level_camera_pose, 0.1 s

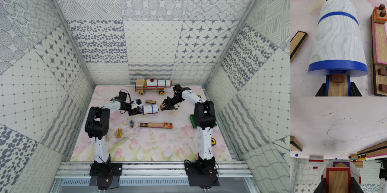R 147 810 537, -74 67 -9, 14 2 -99, 31. L -41 813 507, 80 59 11, 14 -1 -99, 31. Camera 894, 0 78 63, 100 0 0
R537702384426567491514502401031 L490703377580559511514499401031

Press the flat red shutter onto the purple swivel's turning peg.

R535704383424564488514499401000 L490703377580559511514499401000
